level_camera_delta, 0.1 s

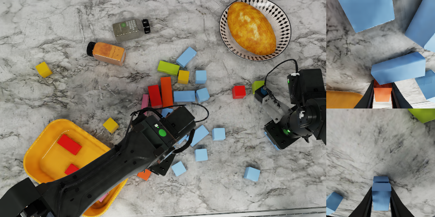R 295 717 124, -1 100 4, 83 -2 56, 28. L -32 735 50, -5 99 -10, 89 0 -46, 28. Camera 749, 0 97 25, 100 0 0

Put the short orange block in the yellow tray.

R500505499497500500519 L499503498499500501472
